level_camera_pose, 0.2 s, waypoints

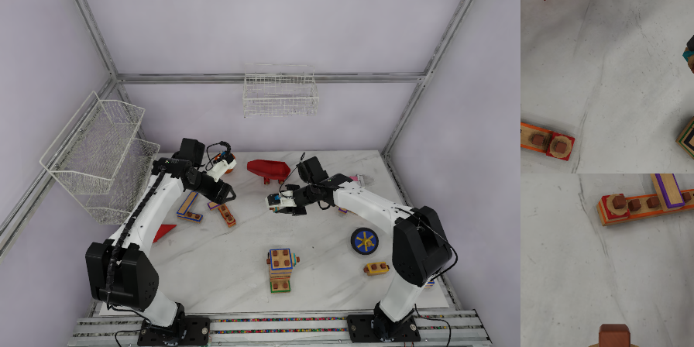R 62 727 469, -68 72 14, -19 -36 91, 30. L -104 652 473, 51 81 30, 73 -22 -65, 56. Camera 878, 0 76 65, 100 0 0
R515682367432572514481464591030 L474663368551581530573478435056

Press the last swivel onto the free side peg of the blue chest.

R521679368427562528495453588000 L483664366563576514563460434055
